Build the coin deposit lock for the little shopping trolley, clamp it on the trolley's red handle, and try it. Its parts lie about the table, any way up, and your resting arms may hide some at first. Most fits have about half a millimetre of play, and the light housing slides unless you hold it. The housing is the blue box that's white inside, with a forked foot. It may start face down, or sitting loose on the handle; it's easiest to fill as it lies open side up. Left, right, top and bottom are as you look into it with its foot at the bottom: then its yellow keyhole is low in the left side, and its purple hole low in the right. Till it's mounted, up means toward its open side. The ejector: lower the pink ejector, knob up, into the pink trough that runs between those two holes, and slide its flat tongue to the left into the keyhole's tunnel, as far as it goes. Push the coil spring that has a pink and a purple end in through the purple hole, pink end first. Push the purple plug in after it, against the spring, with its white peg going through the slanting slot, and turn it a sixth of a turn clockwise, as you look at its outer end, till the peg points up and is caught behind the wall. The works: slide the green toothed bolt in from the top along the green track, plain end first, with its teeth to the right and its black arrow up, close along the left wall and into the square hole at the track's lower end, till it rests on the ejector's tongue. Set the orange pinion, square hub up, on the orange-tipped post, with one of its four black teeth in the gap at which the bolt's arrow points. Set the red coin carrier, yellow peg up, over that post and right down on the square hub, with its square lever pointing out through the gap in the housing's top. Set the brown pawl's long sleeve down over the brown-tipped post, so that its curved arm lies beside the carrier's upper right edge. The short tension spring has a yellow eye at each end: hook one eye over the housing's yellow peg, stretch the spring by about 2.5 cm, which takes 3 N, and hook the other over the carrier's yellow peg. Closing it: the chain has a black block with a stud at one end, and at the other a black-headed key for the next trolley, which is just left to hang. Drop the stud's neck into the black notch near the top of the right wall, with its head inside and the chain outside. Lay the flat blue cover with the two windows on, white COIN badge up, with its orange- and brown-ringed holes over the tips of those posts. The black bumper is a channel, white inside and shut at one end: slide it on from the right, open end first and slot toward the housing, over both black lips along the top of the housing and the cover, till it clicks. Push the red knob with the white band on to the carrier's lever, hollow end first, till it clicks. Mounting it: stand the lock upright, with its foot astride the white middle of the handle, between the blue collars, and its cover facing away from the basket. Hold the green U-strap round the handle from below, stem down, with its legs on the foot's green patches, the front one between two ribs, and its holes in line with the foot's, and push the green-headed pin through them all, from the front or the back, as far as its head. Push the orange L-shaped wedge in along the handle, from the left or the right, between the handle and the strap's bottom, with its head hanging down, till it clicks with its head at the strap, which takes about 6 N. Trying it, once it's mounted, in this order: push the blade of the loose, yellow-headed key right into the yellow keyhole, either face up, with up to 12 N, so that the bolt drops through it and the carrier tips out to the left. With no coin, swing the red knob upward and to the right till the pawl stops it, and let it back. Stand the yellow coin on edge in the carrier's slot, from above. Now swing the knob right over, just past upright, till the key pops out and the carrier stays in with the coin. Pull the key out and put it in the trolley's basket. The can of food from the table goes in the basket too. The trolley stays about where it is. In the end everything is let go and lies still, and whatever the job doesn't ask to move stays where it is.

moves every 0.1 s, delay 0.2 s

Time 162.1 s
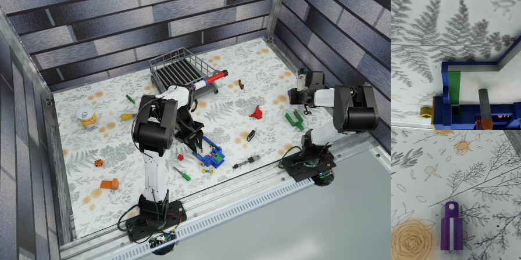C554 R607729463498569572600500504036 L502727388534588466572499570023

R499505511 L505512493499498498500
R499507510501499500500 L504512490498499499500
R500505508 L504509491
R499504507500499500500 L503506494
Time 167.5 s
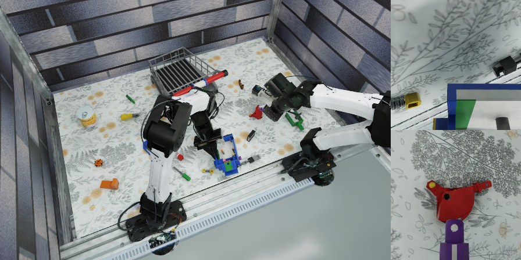C554 R569719428481586548557470576018 L518724379537581454593464511005

R503492468508486485500 L507493502501500494494
R504492470509486486500 L506493501501500494494
R505492473511486487500 L505494501501500495494
R506492475512486487500 L504495501501500497494
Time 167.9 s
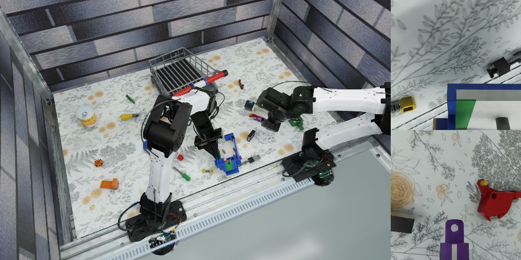C554 R563716415479585548532460586018 L519723379539580454592461510005

R507492477513486488500 L502496501
R506491479515486489500 L501496501
R506490481516485491500 L500497501
R505489482516485492500 L500497501
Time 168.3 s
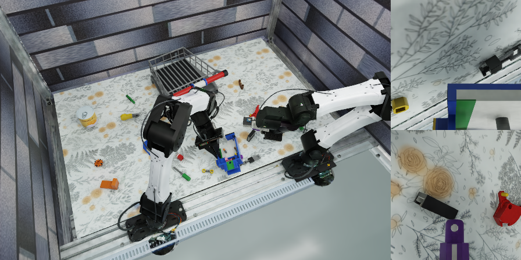C554 R560714404475583550508450586018 L520723379541579454591459510005

R505488484517484494500 L500497501
R503487485517484495500 L500497501
R503488486518483497500 L500497501
R502487487518483498500 L500497501
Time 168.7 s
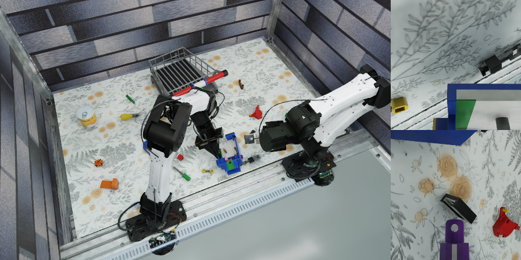C554 R559712394468579553485441579018 L520723379541579454591459510005

R501487487518482499500 L500498501
R500487488519482500500
R499488488519482502500
R498490490518483502500
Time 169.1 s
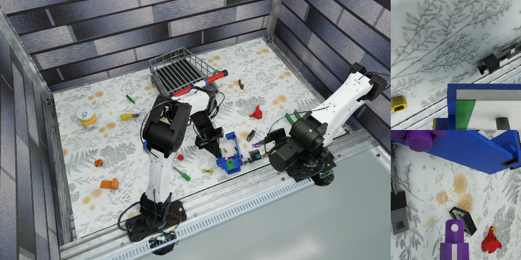C554 R557711385456573553468432566018 L520722380541579455590458510005

R499491496515488503500
R496494503512493502500
R494496506510496502500
R492499507509497501500
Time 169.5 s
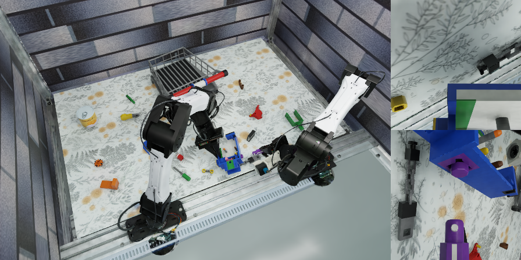C554 R556710379447567552460426554018 L520722380541579455590458510005

R492500507508497501500
R493501508508498501500
R494501508508498500500
R495503509509498500500
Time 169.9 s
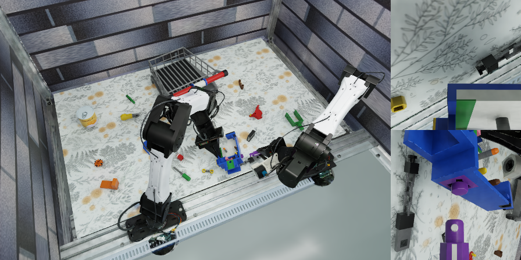C554 R553710377444565551459425552018 L520722380541579455590458510005

R497502510509499499500
R500501511508499499500
R502500512508500499500
R504499512507500500500
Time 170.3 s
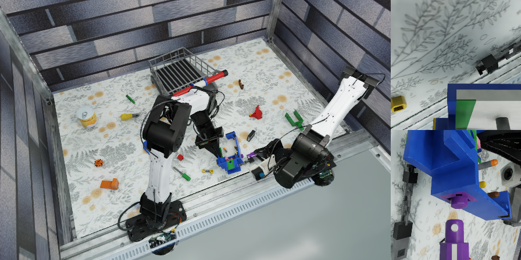C554 R551711377443565551458424550018 L520722380541579455590458510005

R504499512507500500500
R505499513508500500500
R504499511506500499500
R503498508504500500500
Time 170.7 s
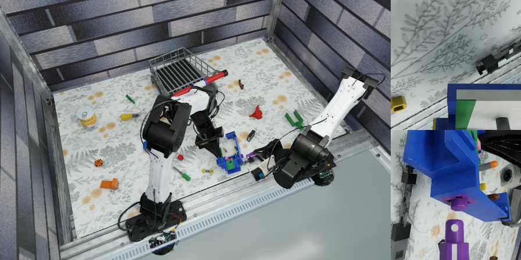C554 R551711378443563552458423547018 L520722380541579455590458510005

R502498505
R502499503
hold
hold
